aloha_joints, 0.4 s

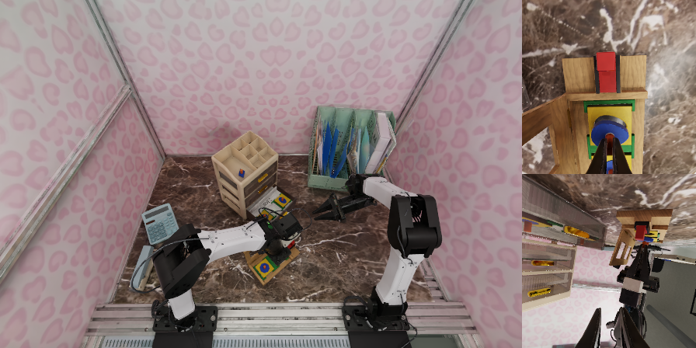R joints 2 112 76 -74 -67 59, 302 -144 145, -16 92 -36, -96 -23 -16, 21. L joints -57 101 67 -42 -1 -4, 196 1 60, 13 -19 -97, -80 -60 1, 8. Camera -117 55 887, 64 1 -77, 0 -100 -1
[-0.997, 1.764, 1.161, -0.736, -0.012, -0.074, 0.08, 0.032, 1.954, 1.334, -1.294, -1.165, 1.024, 0.22]

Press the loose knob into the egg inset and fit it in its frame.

[-1.000, 1.786, 1.184, -0.766, -0.017, -0.087, 0.00, 0.032, 1.954, 1.334, -1.294, -1.165, 1.024, 0.23]
